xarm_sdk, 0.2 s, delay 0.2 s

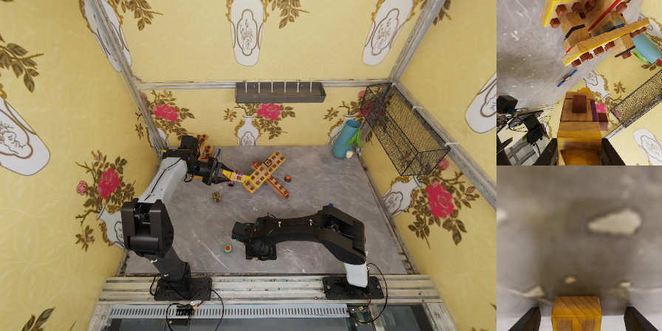R 118 20 15, 0 -1 -100, -1 -100 1, 64. L 354 144 242, 16 -81 -56, 73 -29 63, 31. Camera -141 58 882, 65 1 -76, 0 -100 -2
right.set_servo_cartesian([118.4, 20.5, 15.0, 179.2, 0.0, -0.8])
right.set_gripper_position(614)
left.set_servo_cartesian([353.7, 143.7, 241.7, 131.8, 32.9, 37.2])
left.set_gripper_position(295)

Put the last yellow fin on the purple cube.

right.set_servo_cartesian([117.7, 23.9, 17.7, 180.3, 0.4, -1.1])
right.set_gripper_position(157)
left.set_servo_cartesian([353.6, 143.6, 241.7, 131.7, 32.9, 37.2])
left.set_gripper_position(0)
